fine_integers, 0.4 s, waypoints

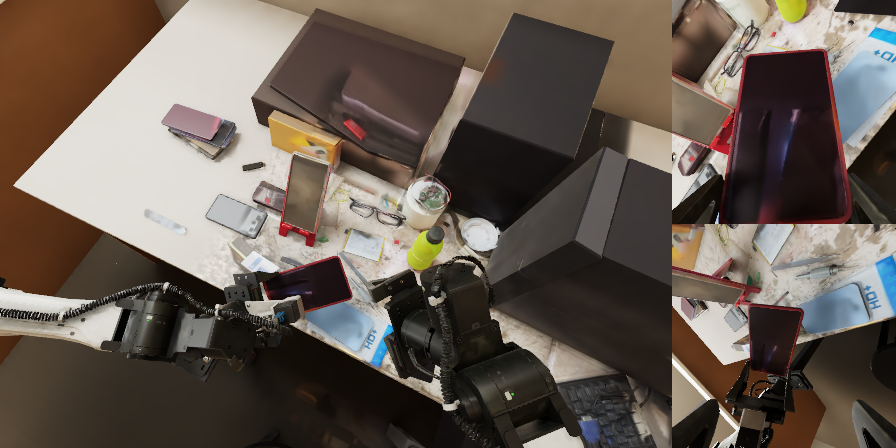R 196 -60 235, 17 56 -81, -58 -61 -54, 94. L 160 122 135, 68 -32 -66, -69 -58 -43, 86. Camera 84 -32 794, 36 17 -92, 42 -91 0
19628,-5997,23495,-23739,8374,301,9398,15985,12216,13497,-24296,14044,-12570,8640

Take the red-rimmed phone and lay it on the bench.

19780,-3782,21887,-23716,8811,272,9400,16804,5063,17410,-24460,13327,-15057,4514
